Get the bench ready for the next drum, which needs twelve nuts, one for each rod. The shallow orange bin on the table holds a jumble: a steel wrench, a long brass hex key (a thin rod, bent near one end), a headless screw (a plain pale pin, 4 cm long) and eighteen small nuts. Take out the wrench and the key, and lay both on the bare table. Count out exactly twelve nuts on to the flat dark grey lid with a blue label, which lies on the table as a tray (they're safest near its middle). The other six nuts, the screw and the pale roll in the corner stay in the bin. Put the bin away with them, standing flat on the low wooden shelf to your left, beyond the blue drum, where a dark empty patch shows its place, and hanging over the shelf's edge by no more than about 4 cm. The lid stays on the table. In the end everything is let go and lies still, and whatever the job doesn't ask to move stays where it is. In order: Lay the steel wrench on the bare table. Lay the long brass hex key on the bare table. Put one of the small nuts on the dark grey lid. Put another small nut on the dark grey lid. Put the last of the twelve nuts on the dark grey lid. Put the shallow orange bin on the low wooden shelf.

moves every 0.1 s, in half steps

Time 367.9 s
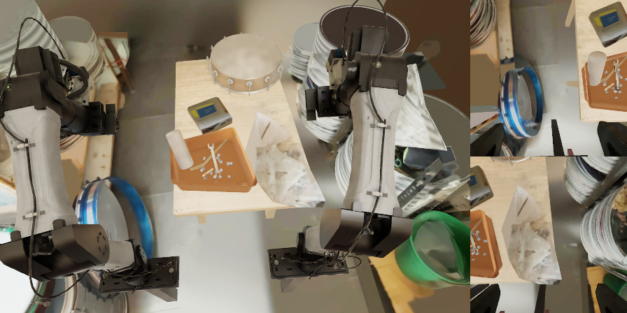C557 R553633369498587549600500504092 L416635360498589546600499507093

R471516504496498499494
R445534507492496499494
R407558514488494498489
R389570516486498498491
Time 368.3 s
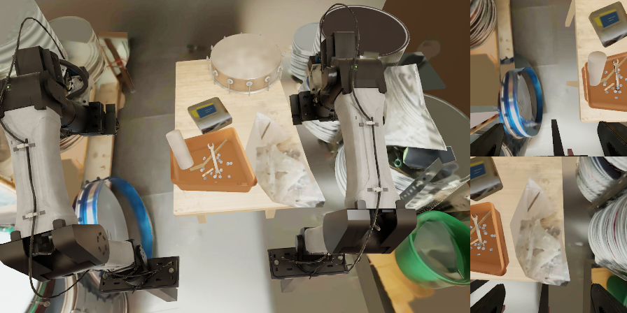C557 R541639370494589544599500512081 L416635360498589546600499507093

R381578519484500496487
R382582521482504496491
R382584521482506496487
R380582521484506496491
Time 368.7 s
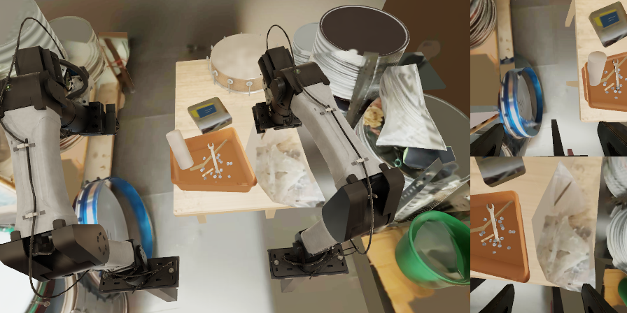C557 R519653373494594534598500519063 L416635360498589546600499507093

R378582520484506496487
R378582520484504496491
R380586523486502496486
R379580529490500499490
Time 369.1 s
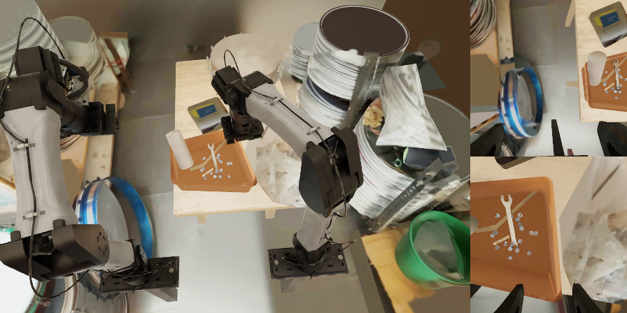C557 R499671375497598521597498522046 L416635360498589546600499507093

R389588530494500501491
R400600527494500503495
R425602518494500503500
R444598511
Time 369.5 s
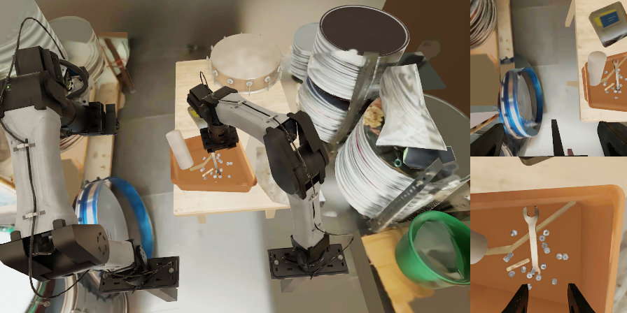C557 R484688379497598518597499524039 L416635360498589546600499507093

R465576504496500501500
R481566493494500499500
R487548492
R491536493
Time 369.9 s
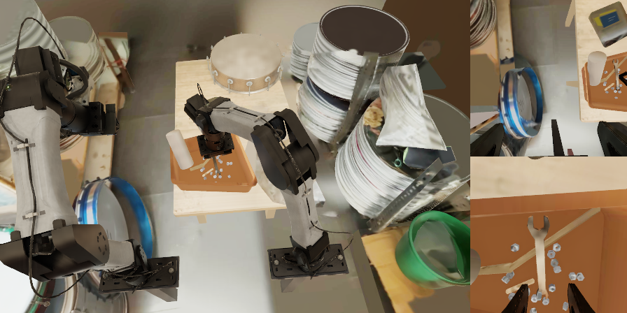C557 R481697380497598517597499524039 L416635360498589546600499507093

R491524493
R493518493
R493514495
R493512495
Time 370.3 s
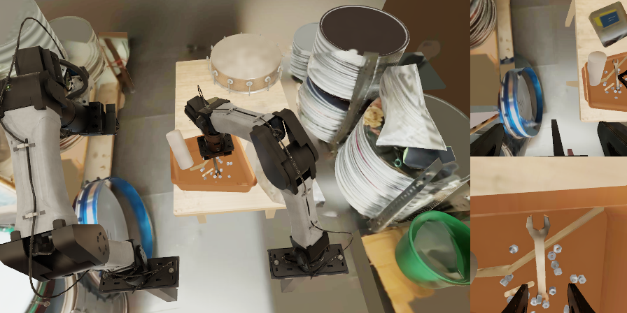C557 R481698380497598517597499524039 L416635360498589546600499507093

R491512495
R491512495
R491512495
R491512495
R491512495
R493510495
R496504497
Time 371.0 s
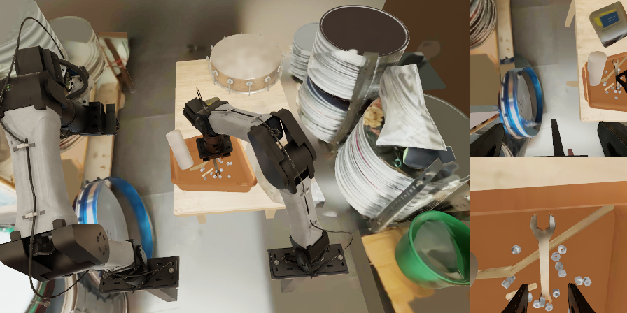C557 R480700379496599516597500524039 L416635360498589546600499507093

hold
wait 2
R501508494
R500514486
R503518478
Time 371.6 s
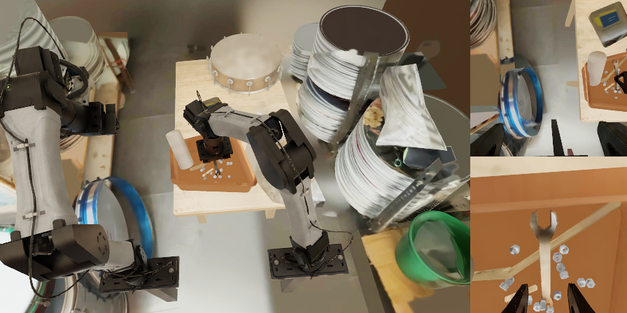C557 R480702378497599516597500524039 L416635360498589546600499507093

R501514478498498500500
R500508486
R499502496
R498502500
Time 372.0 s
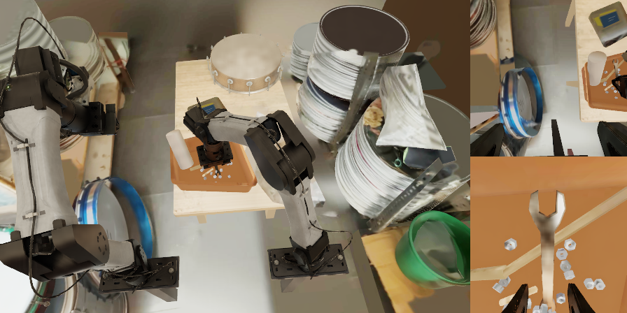C557 R480705375497599515597499525039 L416635360498589546600499507093

R500502500
hold
hold
hold
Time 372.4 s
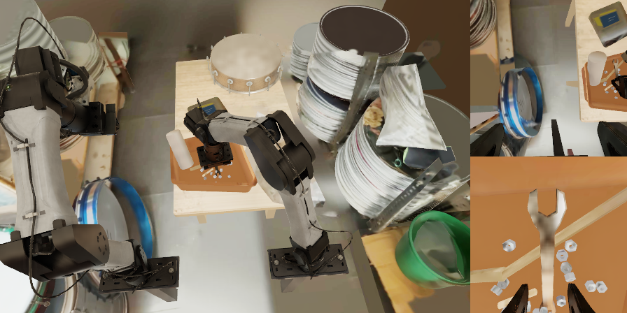C557 R481706375497599515597500525039 L416635360498589546600499507093

R500496502
R500496502
R500496502
R500496502
R500496502
R500496502
R500496502
R500496500
R500496500
R500496502
R500496502
R500496502
R500496502
R500496502
R500496502
R500496502
R500496502
R500496500
R500496502
R500496500
R500496502
R500496500
R500496500
R500496502
R500496502502500500461
R500496500502500500461
R500496500502500500482
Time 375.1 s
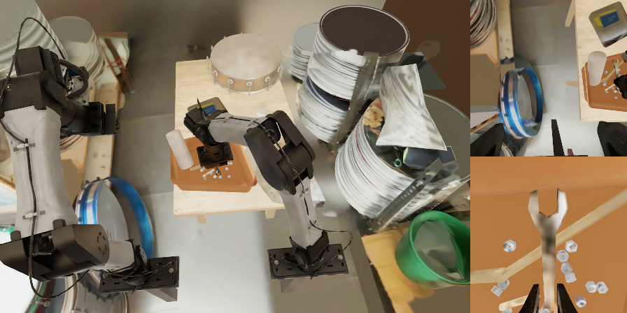C557 R480706375497599515597500525018 L416635360498589546600499507093

R500496500502500500482
R500496500502500500482
R500496500
R500496500
R502496500
R502496500
R502496500
R500496500
R502496500
R500496500
R500496500
R500496500
R502496500
R500496500
R500496500
R500496500
R500496500
R500496500
R500496500
R500496500
R500496500
R500496502
R500496502
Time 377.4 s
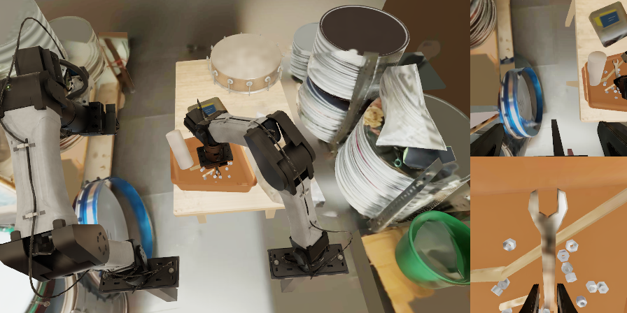C557 R480706375496599515597500525018 L416635360498589546600499507093

R500496502
R500496502
R500496502
R500496502
R499478506526500505490
R499460510549500512490
R502452512569502515490
R508456513575504514490
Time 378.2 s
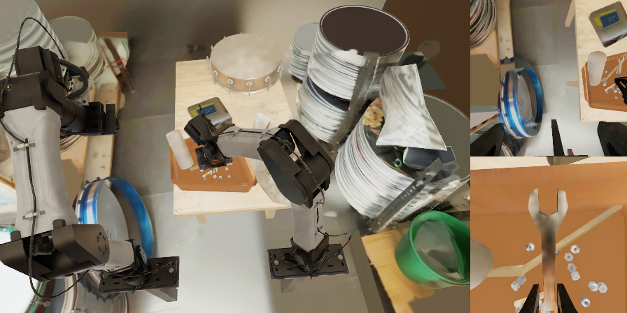C557 R477699377483588544596505527018 L416635360498589546600499507093

R519470513564506506490
R525482509552508501490
R523486509531508496490
R519484507515504490490
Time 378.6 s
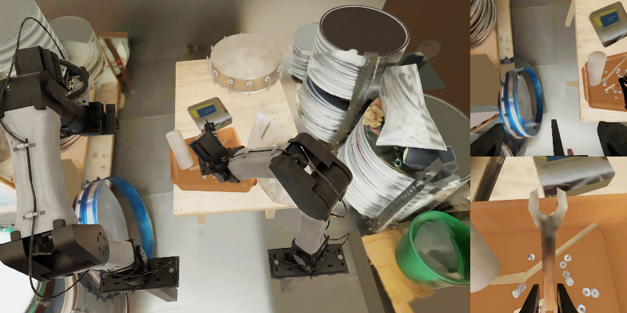C557 R479695378480573565597503525018 L416635360498589546600499507093

R513476510507502491490
R507470509505500493490
R511430524499492492490
R513388540497484490490
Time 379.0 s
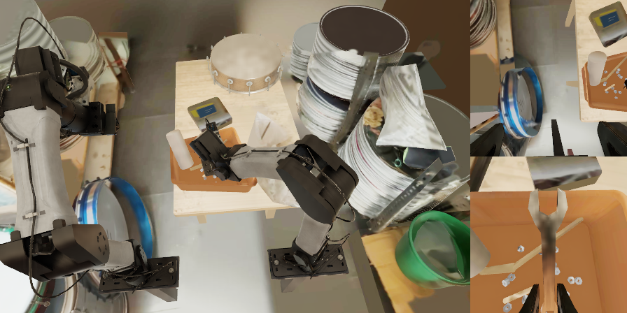C557 R483692376487577562596496526018 L416635360498589546600499507093

R522368576497478496490
R533374601496472497490
R554422610491468491490
R558460610487462488490
